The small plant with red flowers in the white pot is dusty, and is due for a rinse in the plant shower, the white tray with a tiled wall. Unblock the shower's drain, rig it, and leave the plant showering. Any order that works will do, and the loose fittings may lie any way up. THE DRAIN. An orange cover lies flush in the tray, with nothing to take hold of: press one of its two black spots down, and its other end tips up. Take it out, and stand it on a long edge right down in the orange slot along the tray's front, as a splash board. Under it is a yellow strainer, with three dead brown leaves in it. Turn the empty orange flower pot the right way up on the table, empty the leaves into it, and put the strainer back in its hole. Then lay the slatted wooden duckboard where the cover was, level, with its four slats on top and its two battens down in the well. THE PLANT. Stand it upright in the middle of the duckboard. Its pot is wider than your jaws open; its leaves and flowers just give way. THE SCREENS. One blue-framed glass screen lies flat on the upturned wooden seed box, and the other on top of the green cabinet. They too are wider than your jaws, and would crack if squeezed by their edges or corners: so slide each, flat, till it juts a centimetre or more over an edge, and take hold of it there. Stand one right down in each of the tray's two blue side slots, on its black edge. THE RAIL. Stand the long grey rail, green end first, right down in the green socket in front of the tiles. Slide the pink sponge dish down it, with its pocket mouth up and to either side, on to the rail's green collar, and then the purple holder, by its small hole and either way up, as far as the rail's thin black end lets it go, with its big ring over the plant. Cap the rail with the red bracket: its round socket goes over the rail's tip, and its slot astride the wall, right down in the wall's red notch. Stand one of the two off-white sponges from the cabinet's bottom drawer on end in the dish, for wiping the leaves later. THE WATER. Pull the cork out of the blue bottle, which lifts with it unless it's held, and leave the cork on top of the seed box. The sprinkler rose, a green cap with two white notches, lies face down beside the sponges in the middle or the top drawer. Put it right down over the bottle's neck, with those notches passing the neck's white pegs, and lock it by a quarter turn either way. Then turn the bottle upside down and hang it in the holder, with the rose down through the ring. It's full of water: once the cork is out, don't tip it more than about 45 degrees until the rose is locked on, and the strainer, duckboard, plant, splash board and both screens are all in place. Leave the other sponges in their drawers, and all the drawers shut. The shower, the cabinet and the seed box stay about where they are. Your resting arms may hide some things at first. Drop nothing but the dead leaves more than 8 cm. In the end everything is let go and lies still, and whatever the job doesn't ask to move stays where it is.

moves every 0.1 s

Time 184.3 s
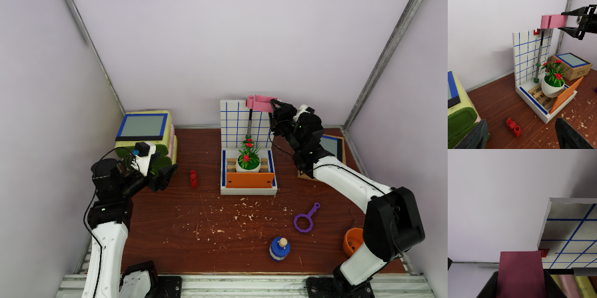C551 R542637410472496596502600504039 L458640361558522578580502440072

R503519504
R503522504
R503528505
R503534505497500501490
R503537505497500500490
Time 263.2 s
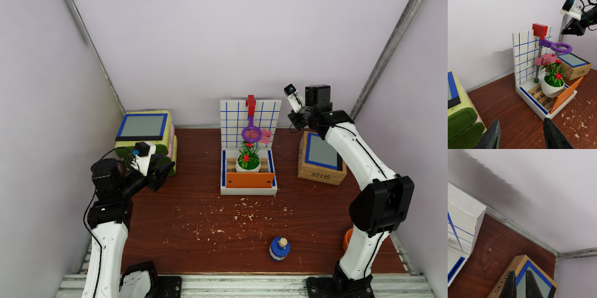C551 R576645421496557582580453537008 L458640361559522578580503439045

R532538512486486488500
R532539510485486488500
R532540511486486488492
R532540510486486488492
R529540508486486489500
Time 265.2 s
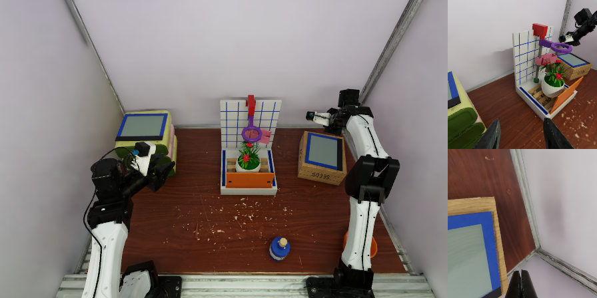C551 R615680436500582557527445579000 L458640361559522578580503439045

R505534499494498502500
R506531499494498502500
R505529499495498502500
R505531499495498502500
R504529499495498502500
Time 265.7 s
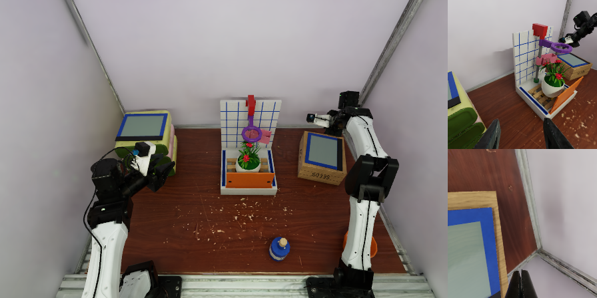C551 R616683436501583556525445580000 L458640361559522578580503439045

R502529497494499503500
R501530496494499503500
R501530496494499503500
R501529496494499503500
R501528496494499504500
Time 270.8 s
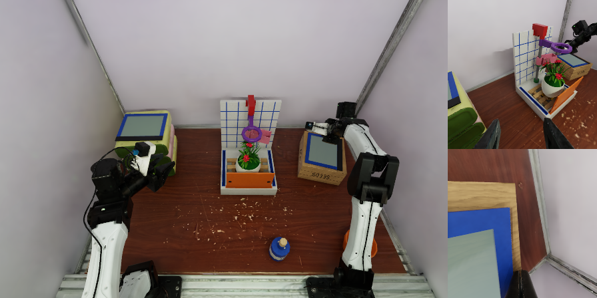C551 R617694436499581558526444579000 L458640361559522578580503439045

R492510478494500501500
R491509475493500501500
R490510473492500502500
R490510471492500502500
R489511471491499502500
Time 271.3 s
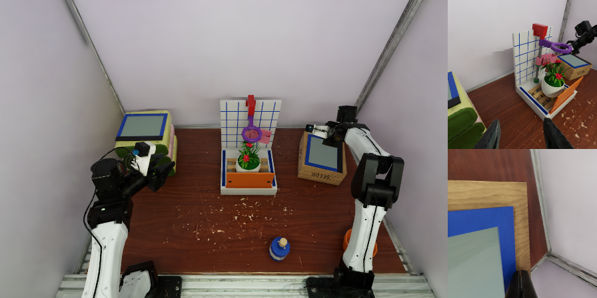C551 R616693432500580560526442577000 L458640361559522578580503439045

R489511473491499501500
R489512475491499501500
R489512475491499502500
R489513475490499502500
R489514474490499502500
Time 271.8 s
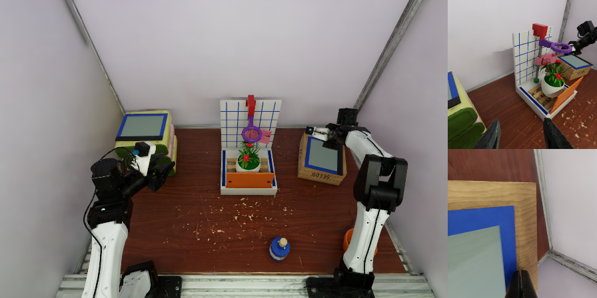C551 R615692429500580560526442577000 L458640361559522578580503439045

R489514474489499502500
R489514476489499502500
R490514479489499502500
R490514480489499502500
R490515480489499502500
R491514480490499502500
R490515480489499502500
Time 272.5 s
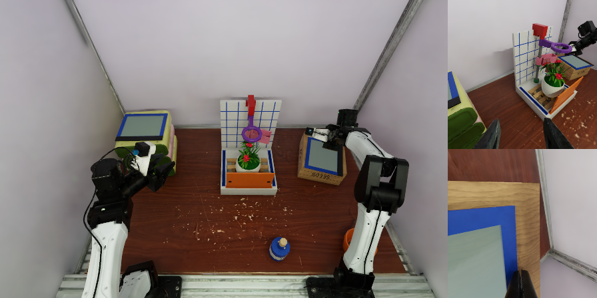C551 R615692427500580560526442577000 L458640361559522578580503439045

R491515480490499502500
R493514483491499502500
R494514485491499502500
R494514486492499502500
R495514486492499502500
R499510485488497497500
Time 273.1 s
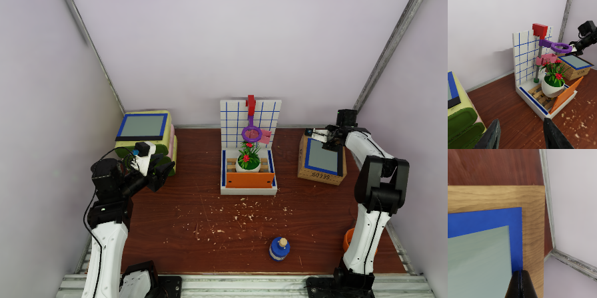C551 R614692426500581558526444578000 L458640361559522578580503439045

R503507485483495493500
R505500490483494491500
R509493502488495490500
R512491512494496491500
R514490518498498493500
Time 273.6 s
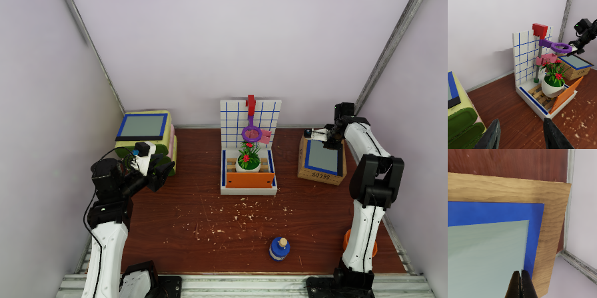C551 R614694423503591542519458589000 L458640361559522578580503439045

R513490518501499495500
R511491519503499496500
R511491520505499497500
R510494520506499497500
R510496519507500497500
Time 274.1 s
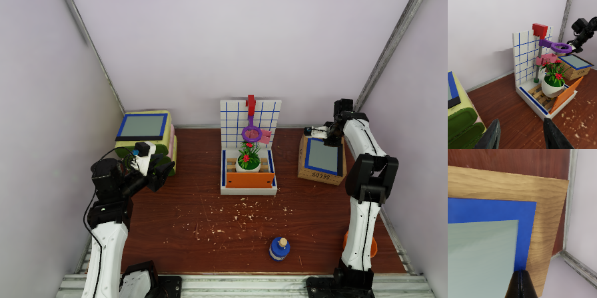C551 R615694425504592539518461590000 L458640361559522578580503439045

R509499517506500497500
R509502517506500497500
R509505516506500497500
R509508516506500498500
R509508514505499498500
R508508512504499498500
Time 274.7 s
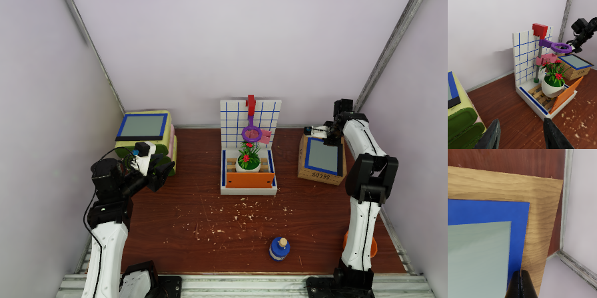C551 R615694427504591542517458589000 L458640361559522578580503439045

R508508510503499498500
R507508509
R507508508
R507508508
R506508507
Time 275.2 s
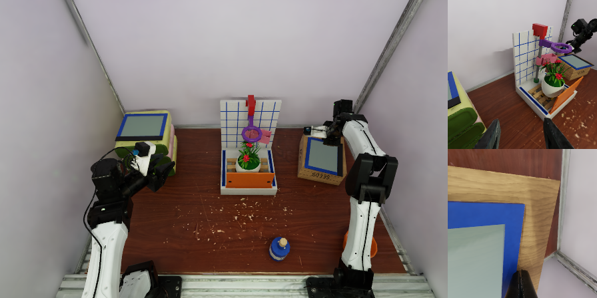C551 R615694428505590544516456588000 L458640361559522578580503439045

R504506504
R503504503
R500505498498501500500
R497506494496501501500
R497506490495501501500
R496507487493501501500
R496507483492501501500
R495507480491501502500
R496507480491501502500
R496507478490502502500
R495507475489502502500
R495507473489502502500
R494507471488502502500
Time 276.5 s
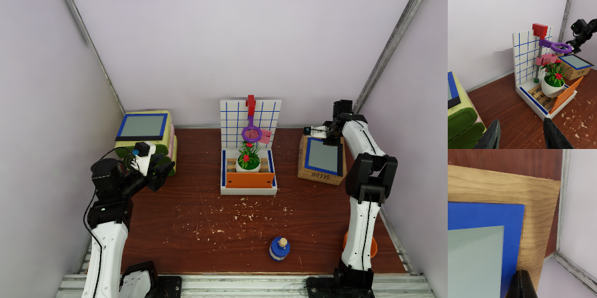C551 R615695429505590544515456588000 L458640361559522578580503439045

R493506469487501502500
R493507469486501502500
R493506469487501502500
R493506469487501502500
R493506469487501502500
R493506469487501502500
R493506469487501502500
R493506469487501502500
R493506469487501502500
R493505468486501502500
R493504467486501502500
R493502466486501502500
R492501466487501502500
R492501467487501502500
R493501468487501502500
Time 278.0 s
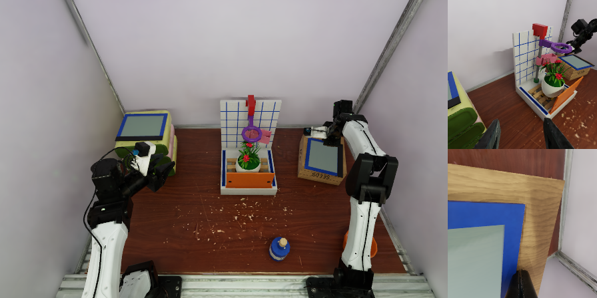C551 R615695428505590543516457589000 L458640361559522578580503439045

R493501470488501502500
R493501470488501502500
R493501470488501502500
R493501470488501502500
R493501470488501502500
R493501470488501502500
R492499469488501502500
R492498467488501502500
R491497466488501502500
R491496466489501502500
R491494467490501502500
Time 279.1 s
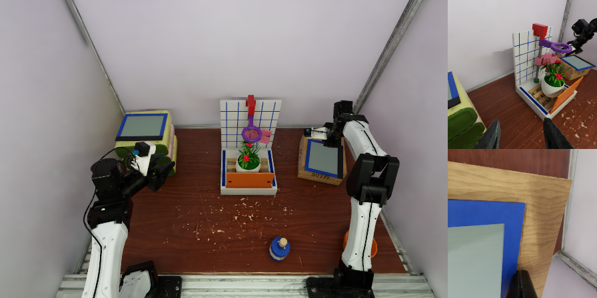C551 R615695425504591541516459590000 L458640361559522578580503439045

R491493468490501502500
R491493472491501502500
R492493475492501501500
R492493476492500501500
R492493477492500501500
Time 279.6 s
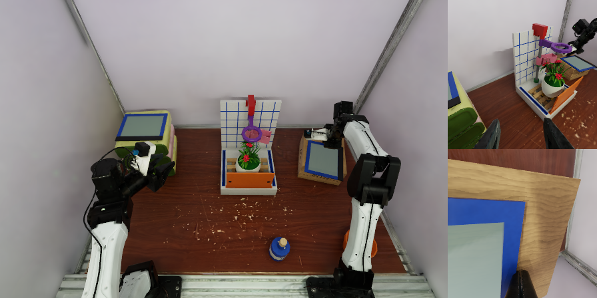C551 R614695423504592539517461590000 L458640361559522578580503439045

R492493478493500501500
R492493478493500501500
R493493480493500502500
R495493486495500501500
R496493491
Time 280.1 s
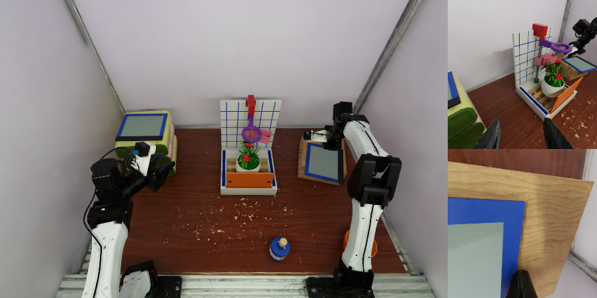C551 R613695420504594535517465592000 L458640361559522578580503439045

R497493491
R497493493
R498493497
R499493501
R500493504503500500500
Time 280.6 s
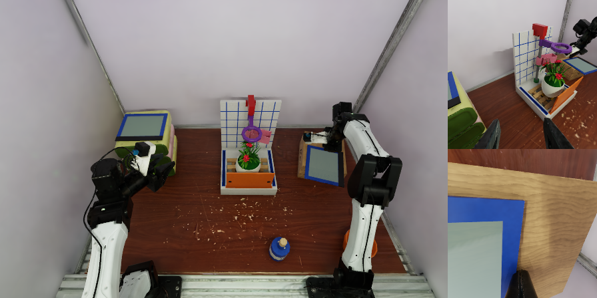C551 R612696416503595530517470594000 L458640361559522578580503439045

R501493506504500500500
R501494507504500500500
R501494507504500500500
R501494506504500500500
R500494506503500500500
R500494506503500500500
R500494505503500500500
R500494505503500500500
R500495505503500500500
R501495505503500500500
R501496505
R501497505
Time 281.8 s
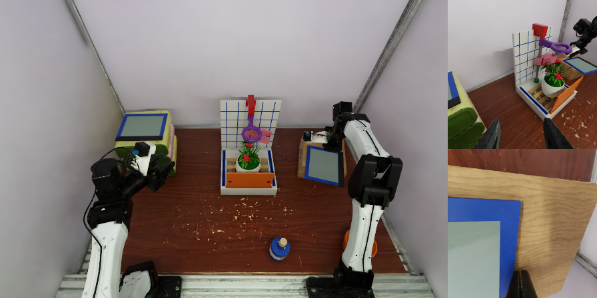C551 R612695417503595531517469594000 L458640361559522578580503439045

R501498504
R501498502
hold
hold
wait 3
R501490499499500500500
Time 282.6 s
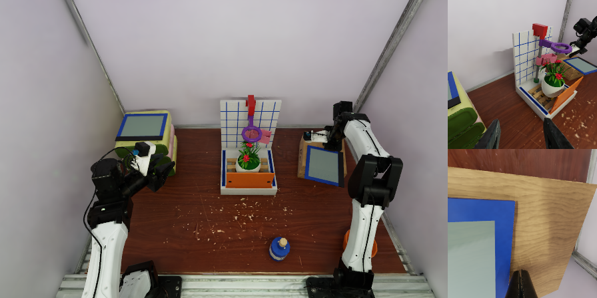C551 R612694417503595532517468593000 L458640361559522578580503439045

R501479498498500500500
R499468496500497503514
R497471491500494506506
R492481483503490509507
R489479481509488511500
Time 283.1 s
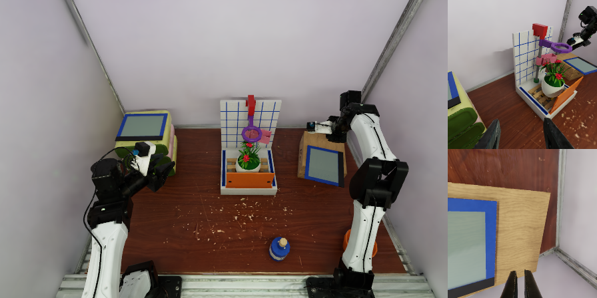C551 R610679417496592539514461591008 L458640361559522578580503439045

R488477476515486512509
R486475479521485512506
R485480480524484511508
R484486482525484511505
R486491482526483511507
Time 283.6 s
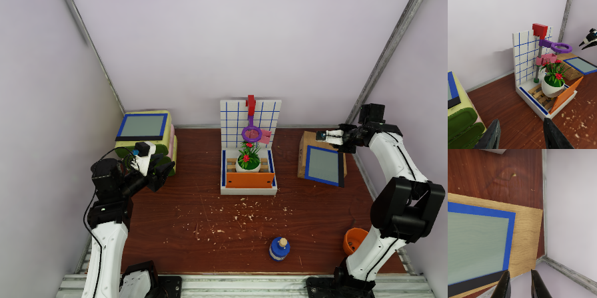C551 R605669404479580556509445583020 L458640361559522578580503439045

R488493481527483510505
R492495479528483509507
R493496477528484508505
R497500474529484506500
R499504471530484505500
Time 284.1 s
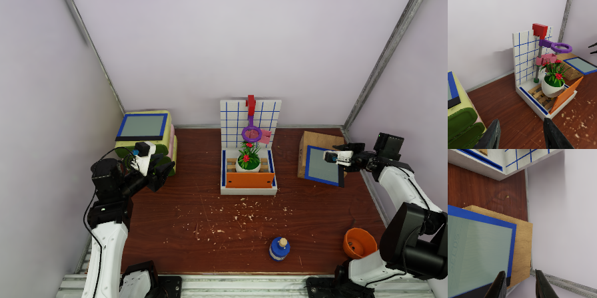C551 R602667388459554574506421561029 L458640361559522578580503439045

R502509469529486503500
R504511469528487501500
R503508474524489499500
R504509474522491498500
R505513472521493497500
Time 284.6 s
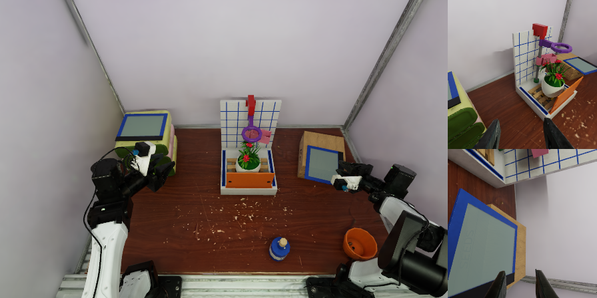C551 R605672374451532581504408538029 L458640361559522578580503439045

R505518471518495497500
R504523473517497496500
R502526477515498496500
R502528479512499497500
R497523490507499498500
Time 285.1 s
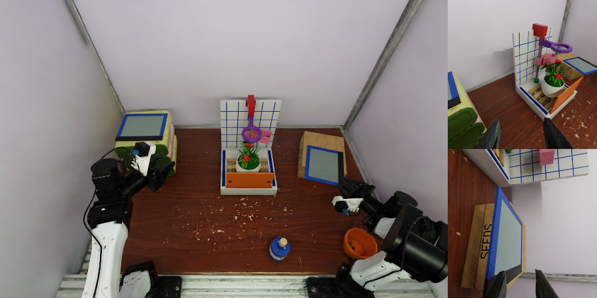C551 R607681364451519585501403523029 L458640361559522578580503439045

R493515499504499499500
R491514504501499501500
R490518503498500503500
R492521502495501505500
R494521501494502505500
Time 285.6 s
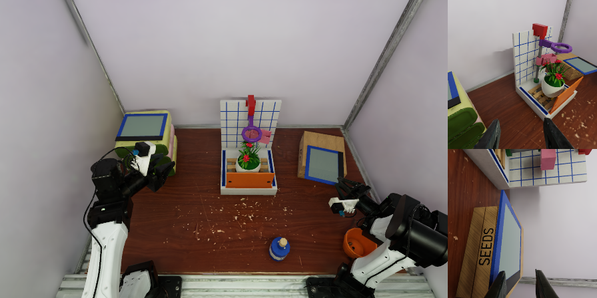C551 R604682365449516585499402518029 L458640361559522578580503439045

R495520501494503505500
R495522501494503505500
R494523501493503505500
R496521500493503504500
R498518498494503504500
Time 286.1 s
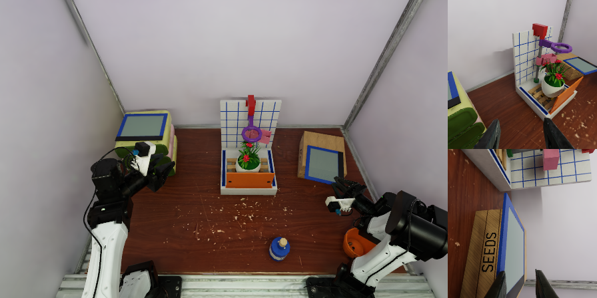C551 R603684367449517585500402519029 L458640361559522578580503439045

R499517497495503504500
R499517496495502504500
R499517496494502504500
R498517496494502503500
R499515496495502503500
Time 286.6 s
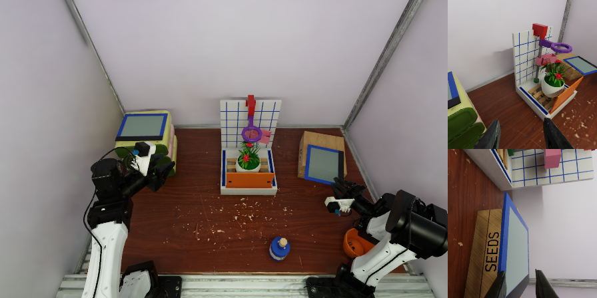C551 R603686367450517585502402521029 L458640361559522578580503439045

R499512497496501503500
R499506499
hold
hold
hold
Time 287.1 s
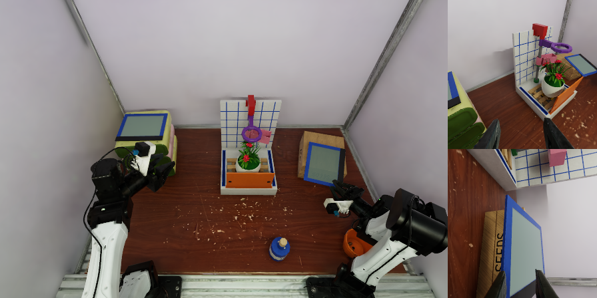C551 R603689366450519585505403524029 L458640361559522578580503439045

R500497500
R500496500499500500500
R500494500
R500491500
R500491501
R500492501
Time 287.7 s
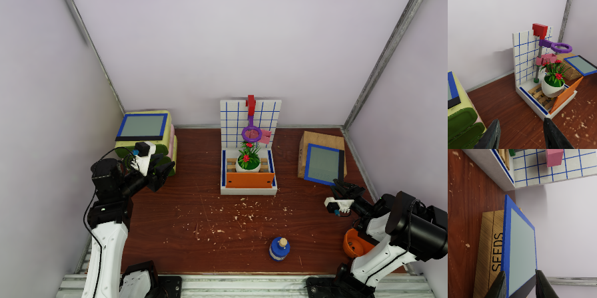C551 R603687366451519585505403525029 L458640361559522578580503439045

R500492502
R501490502
R502489502
R502488502
R501490498
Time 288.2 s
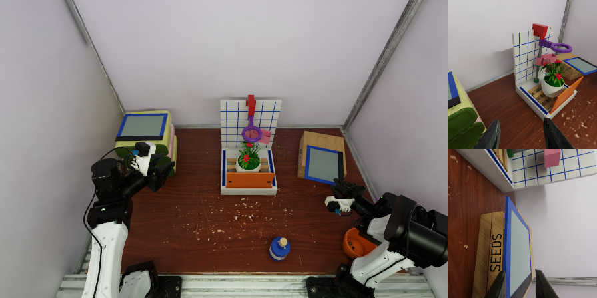C551 R602685366450520585506404526029 L458640361559522578580503439045

R500492495502500498500
R500494492502499498500
R498497492
R498496492
R498495490
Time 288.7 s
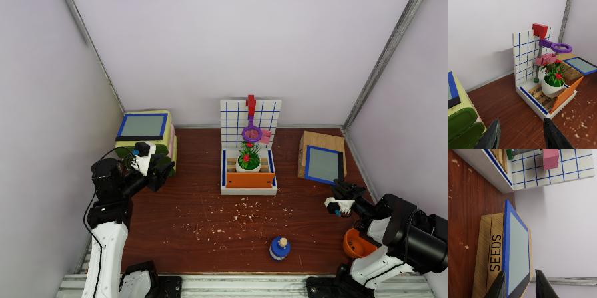C551 R602684364451520585506404526029 L458640361559522578580503439045

R498495489502499498500
R498496490
R498496493
R498497495
R499496496
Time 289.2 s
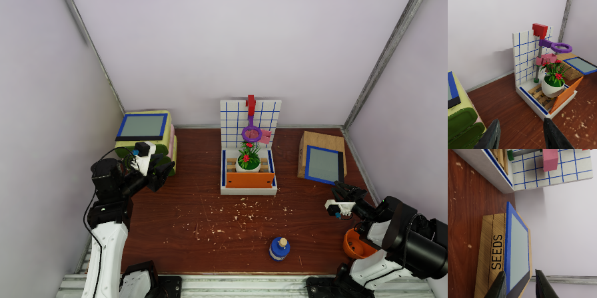C551 R601684362451520585505403525029 L458640361559522578580503439045

R499496497
R499496497
R499496497
R499497498
R499498498
hold
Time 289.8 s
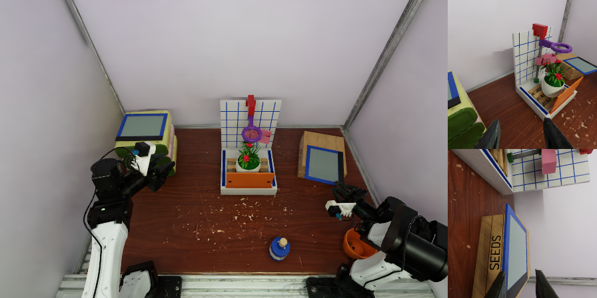C551 R601683361450519585504403524029 L458640361559522578580503439045

hold
hold
hold
R505505503501500500500
R510509506502500499500
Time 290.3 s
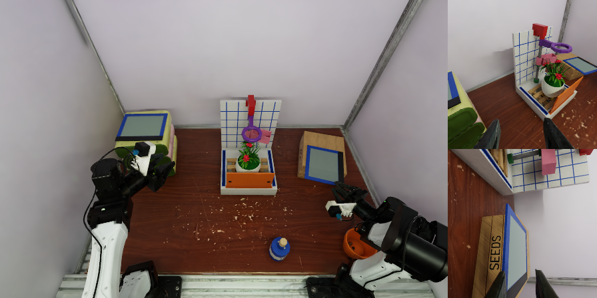C551 R601684361450519584504403524029 L458640361559522578580503439046

R510512511
R508509516503500497500
R502502523505500496500
R499500525504502497500
R497500523503502498500
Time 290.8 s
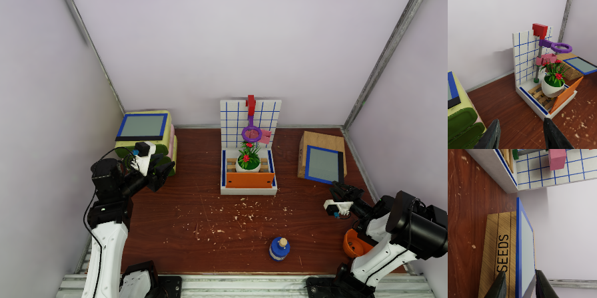C551 R601689365449520584504403525029 L458640361559522578580503439046

R499499521502503499500
R501499519502503499500
R500500517501503499500
R499501515
R500500514
